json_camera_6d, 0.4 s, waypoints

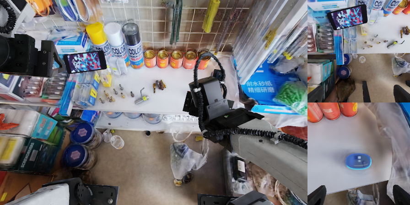R 180 -4 541, 23 -26 94, 96 23 -17, 94. L -254 -83 349, 6 1 100, 100 6 -6, 94. Camera 575, -4 -46 -89
{"right": {"position": [0.180, -0.004, 0.541], "rotation": [0.172, -0.938, -0.301, 0.958, 0.231, -0.170], "gripper": 0.094}, "left": {"position": [-0.254, -0.083, 0.349], "rotation": [0.057, -0.998, 0.007, 0.997, 0.057, -0.057], "gripper": 0.094}}

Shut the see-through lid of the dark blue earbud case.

{"right": {"position": [0.181, -0.016, 0.531], "rotation": [0.181, -0.929, -0.324, 0.956, 0.244, -0.166], "gripper": 0.094}, "left": {"position": [-0.254, -0.083, 0.349], "rotation": [0.057, -0.998, 0.006, 0.997, 0.057, -0.057], "gripper": 0.094}}
